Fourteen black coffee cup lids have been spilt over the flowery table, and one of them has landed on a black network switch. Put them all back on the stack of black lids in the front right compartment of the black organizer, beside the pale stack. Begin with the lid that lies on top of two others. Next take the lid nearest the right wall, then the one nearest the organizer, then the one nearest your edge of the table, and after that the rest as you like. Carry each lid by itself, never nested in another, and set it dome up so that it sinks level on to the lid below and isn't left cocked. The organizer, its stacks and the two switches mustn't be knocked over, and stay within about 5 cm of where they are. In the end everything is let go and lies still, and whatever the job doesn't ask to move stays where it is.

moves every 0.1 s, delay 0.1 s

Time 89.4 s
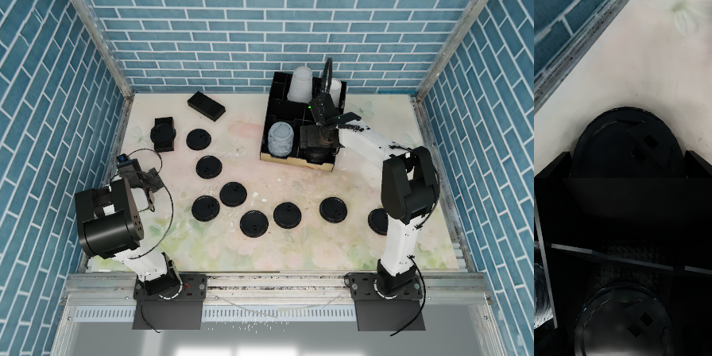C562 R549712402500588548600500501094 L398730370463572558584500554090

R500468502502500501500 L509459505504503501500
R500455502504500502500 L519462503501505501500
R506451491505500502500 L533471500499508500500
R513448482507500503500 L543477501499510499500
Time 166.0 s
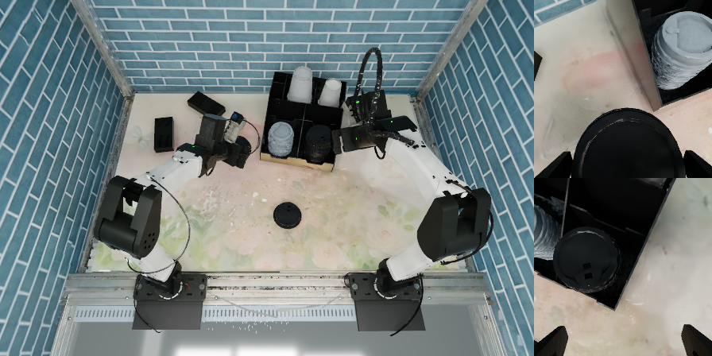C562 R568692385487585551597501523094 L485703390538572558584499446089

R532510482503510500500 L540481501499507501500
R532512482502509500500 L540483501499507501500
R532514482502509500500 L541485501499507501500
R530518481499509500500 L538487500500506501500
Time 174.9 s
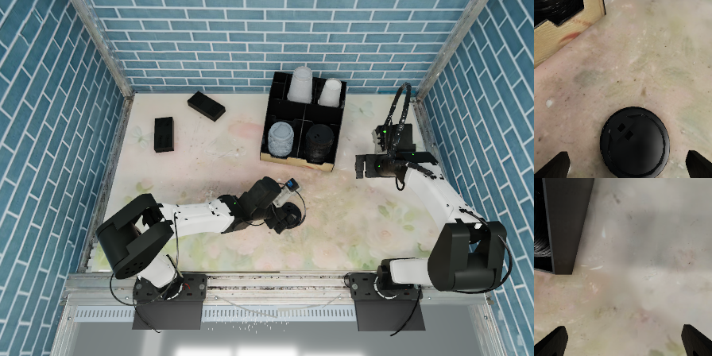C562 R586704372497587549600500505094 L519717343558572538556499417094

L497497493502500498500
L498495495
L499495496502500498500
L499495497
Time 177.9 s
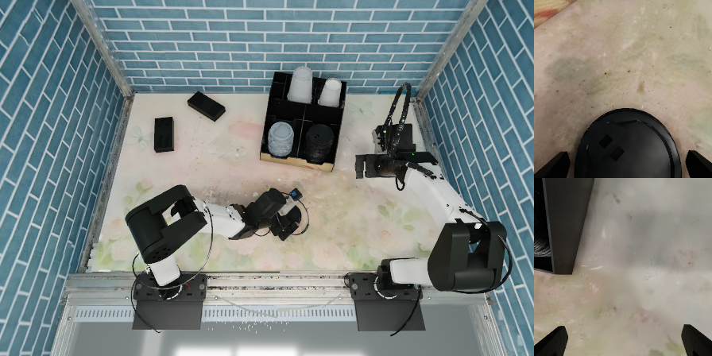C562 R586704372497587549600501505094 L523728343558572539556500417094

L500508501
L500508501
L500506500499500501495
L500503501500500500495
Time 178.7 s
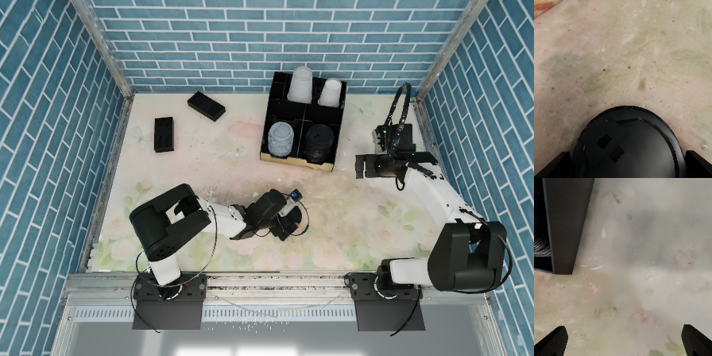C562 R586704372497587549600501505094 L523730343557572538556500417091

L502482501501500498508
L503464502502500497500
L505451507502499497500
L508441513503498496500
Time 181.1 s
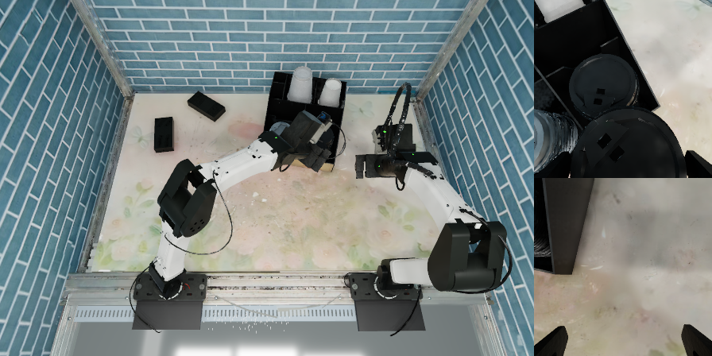C562 R586704372497587549600501505094 L541695384549572550572499431091

L495497512499497502500
L496496511499497501500
L495497511499497501500
L495497510499497501500
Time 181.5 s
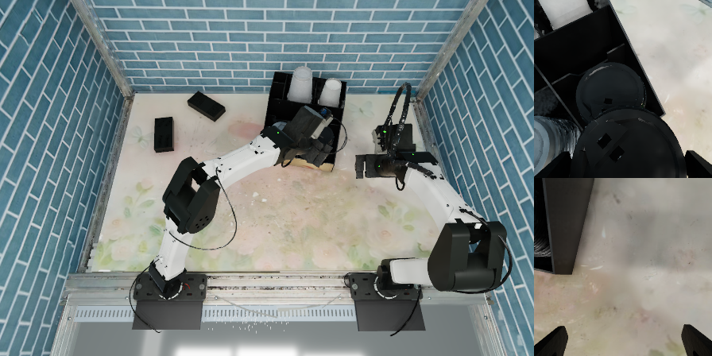C562 R586704372497587549600501505094 L542694387548572551573499432091

L495497508
L495497505
L495497503
L495497503
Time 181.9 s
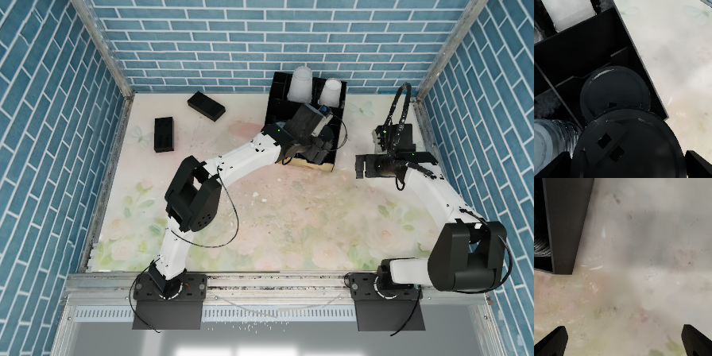C562 R586704372497587549600501505094 L542694388547572551574499433091

L496497503
L496497503
L496497503
L496499502
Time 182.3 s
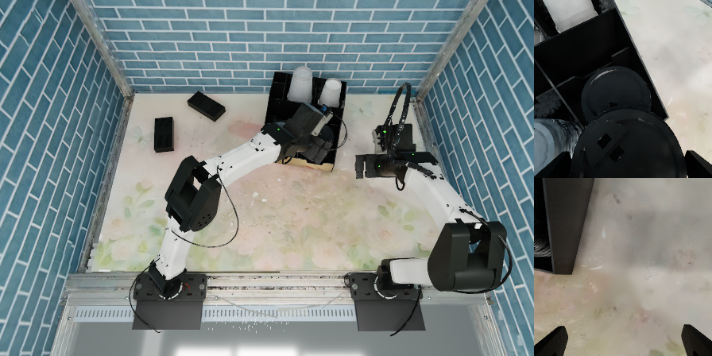C562 R586704372497587549600501505094 L541693389547572551574499433091

L497500501
hold
hold
hold
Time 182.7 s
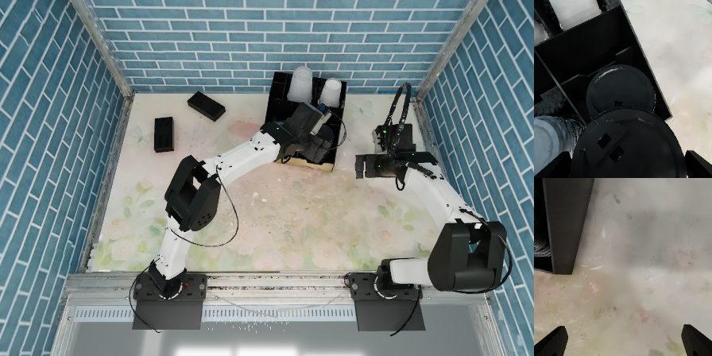C562 R586704372497587549600501505094 L540694389546573551575499434091

hold
L504507506498501503500
L507514511495501505500
L515512521497501503500
L517511526499501501500
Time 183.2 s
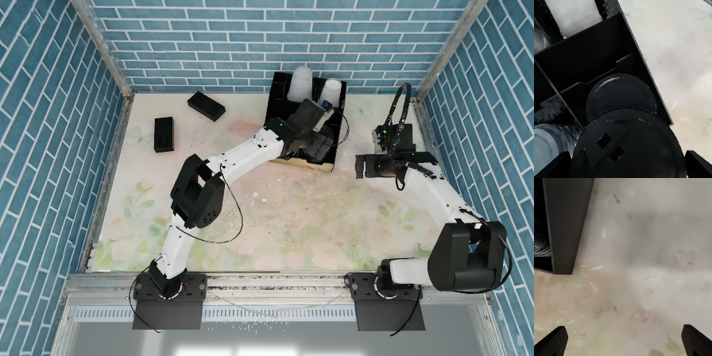C562 R586704372497587549600501505094 L544694394545574551575499434091

L517507523501501500500
L516505520502501498500
L515506517503502498500
L508512508501502500500
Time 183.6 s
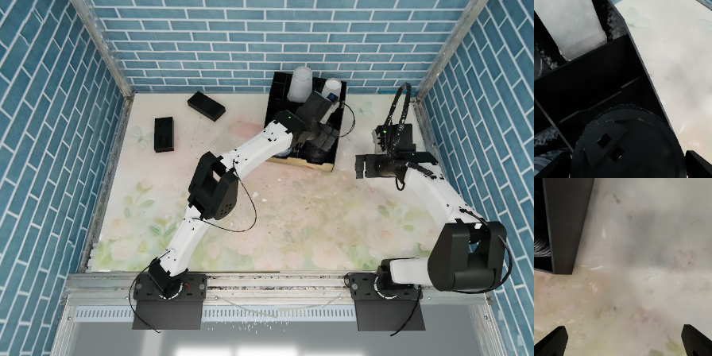C562 R586704372497587549600501505094 L549696401545572553576499435091

L502517502499502501500
L500513499
L500510498
L501508498
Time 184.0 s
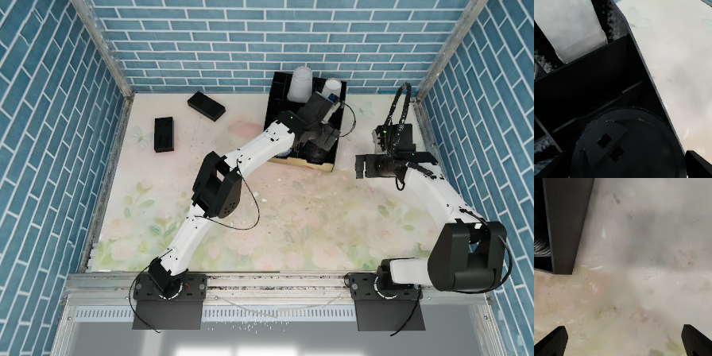C562 R586704372497587549600501505094 L549698402545572552576499435091

L501508498
L501506498
L502506498
L501504498500502500514
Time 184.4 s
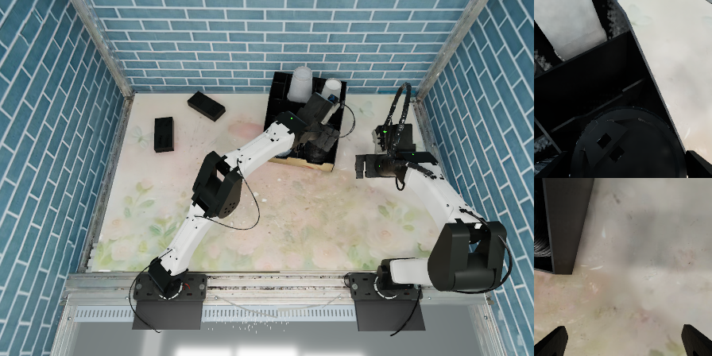C562 R586704372497587549600501505094 L549700402545573552576500435091

hold
L502498500
L501497500
L500497500
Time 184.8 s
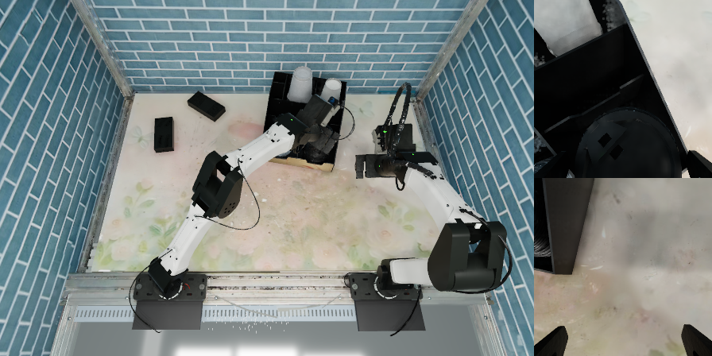C562 R586704372497587549600501505094 L550701402545573551575500434094

L500497500
L500491501
L501484502
L503472504502500498500
L506465506503500497500
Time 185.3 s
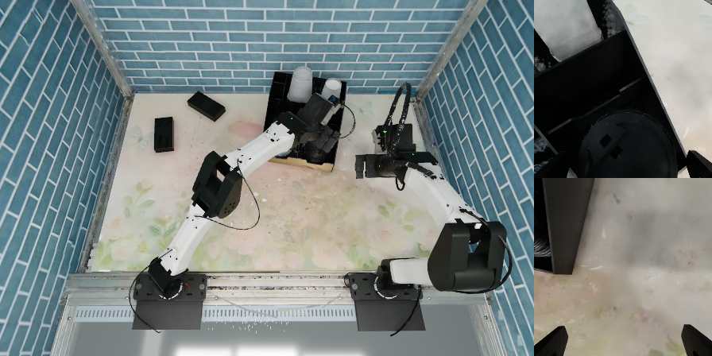C562 R586704372497587549600501505094 L550697402547572552575499434094

L496462496504500497500
L488460485504500497500
L477467474
L475454470504500495500
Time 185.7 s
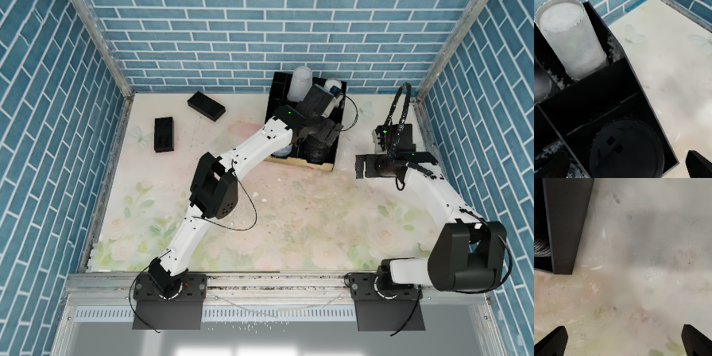C562 R586704372497587549600501505094 L549690401548570553575499434094

L479448475507499493500
L479460474506499494500
L479478472503500497500
L483492476
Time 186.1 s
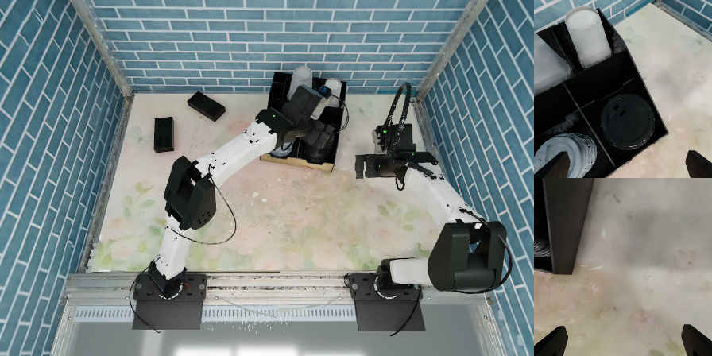C562 R586704372497587549600501505094 L540680392550567555575499434094

L484501478499499501500
L486502480500499500500
L485504479499499501500
L490498485
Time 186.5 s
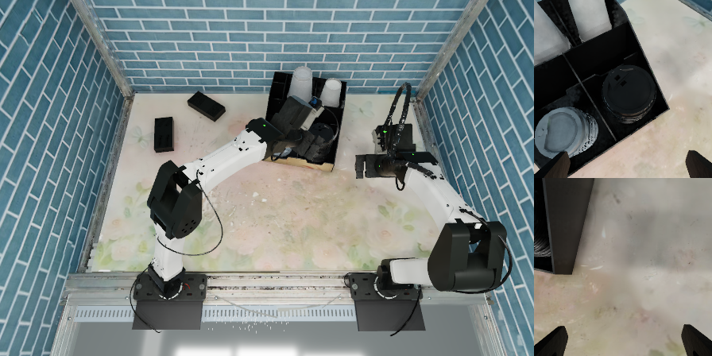C562 R586704372497587549600501505094 L533685386547571553575499434094

L494493488
L495493488502499499500
L494495487
L495494489501499499500
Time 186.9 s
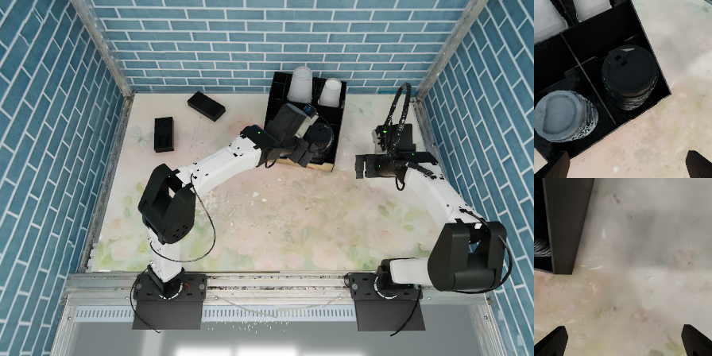C562 R586704372497587549600501505094 L529688382546573551575500434094

L496493489
L497493490501499499500
L497493490
L498494490501499499500
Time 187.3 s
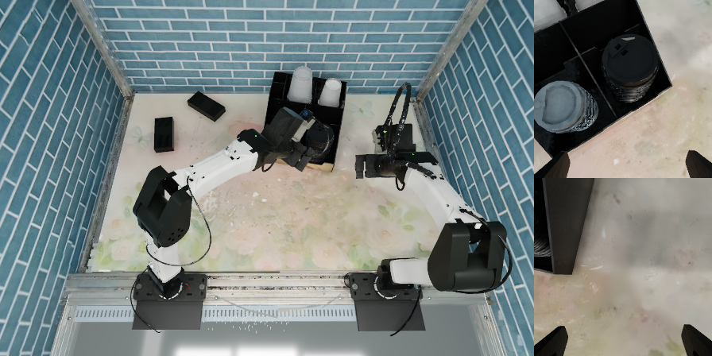C562 R586704372497587549600501505094 L527689380545573551575500434094

L498494491
L500492493
L501490494
L502489495
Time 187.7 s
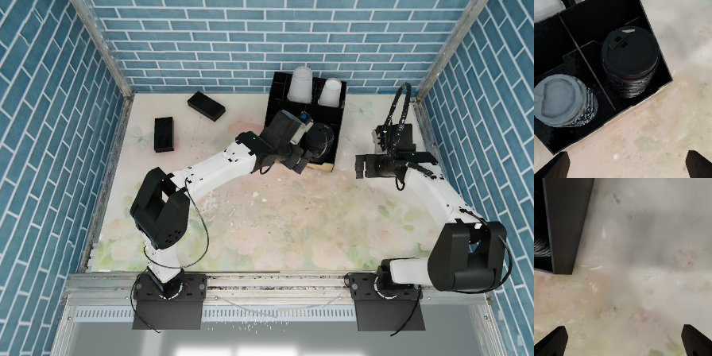C562 R586704372497587549600501505094 L526690378545574550575500434094

L502489495
L502490495
L502490495
L502491496
L500495498
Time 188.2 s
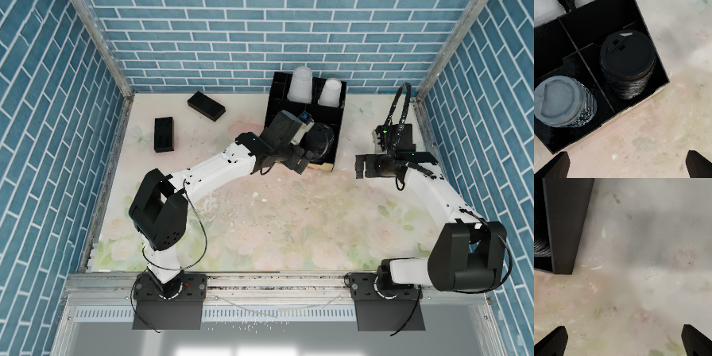C562 R586704372497587549600501505094 L527688377546572551575499434094

hold
L499502501
hold
hold
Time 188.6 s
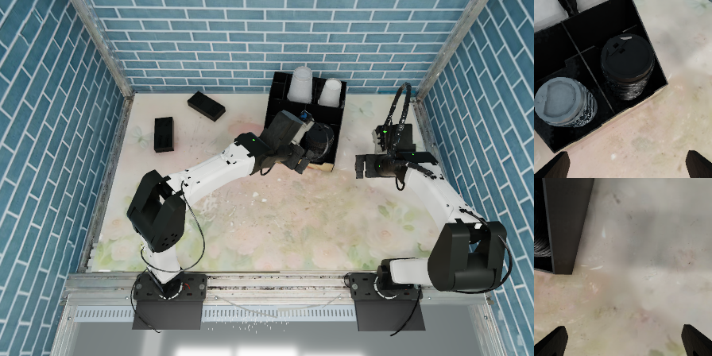C562 R586704372497587549600501505094 L527687377546572552576500435094

hold
hold
hold
hold
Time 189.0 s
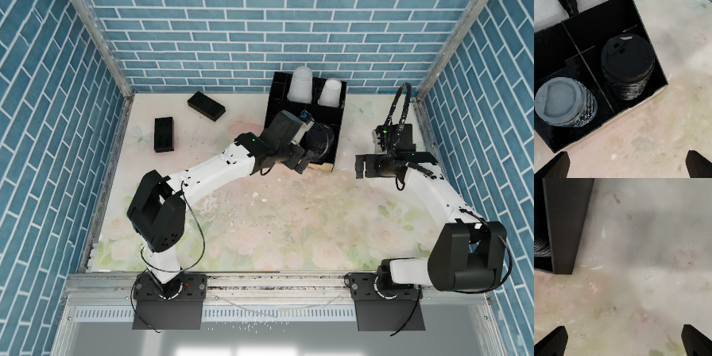C562 R586704372497587549600501505094 L527687377546572552576500435094

hold
hold
hold
hold
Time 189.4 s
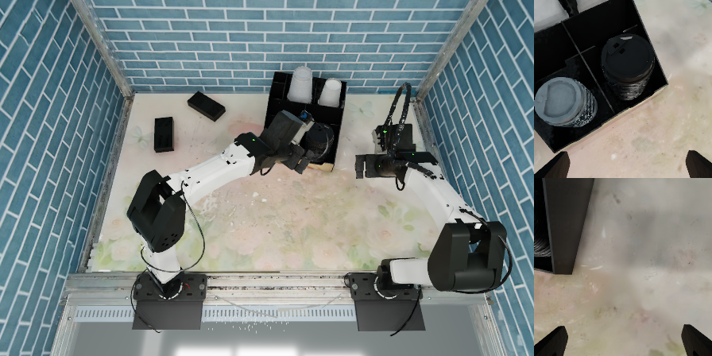C562 R586704372497587549600501505094 L527687377546572552576500435094

hold
hold
hold
hold
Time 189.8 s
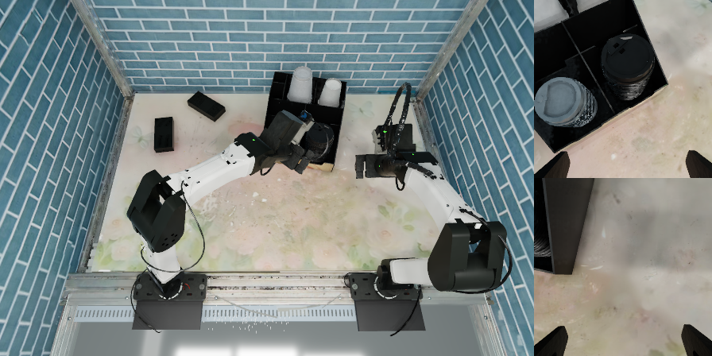C562 R586704372497587549600501505094 L527687377546572552576500435094

done
